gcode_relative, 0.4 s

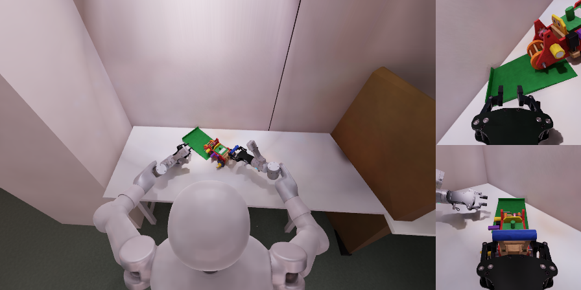R 621 -81 141, 61 77 -17, 78 -62 -1, 57. L 691 198 83, 84 -51 -21, -52 -60 -61, 25. Camera -122 -31 1109, 63 4 -78, 4 -100 -1

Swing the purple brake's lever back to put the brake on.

T1 G91 G1 X29.6 Y36.7 Z-2.6 A1.4 B-1.2 C2.1 S50.9
T2 G91 G1 X0.0 Y0.0 Z0.0 A0.0 B0.0 C0.0 S25.4
